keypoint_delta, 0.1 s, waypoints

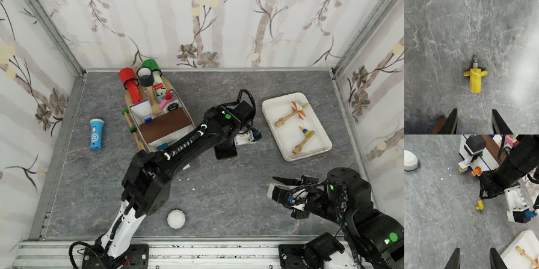R 197 637 168, -62 61 50, 24 -45 86, 31. L 74 778 334, 9 99 10, 15 8 -99, 40. Camera 858, 0 89 45, 100 0 0

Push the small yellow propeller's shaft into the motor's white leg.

R500500501500503495502500503 L508529504499500493493501501
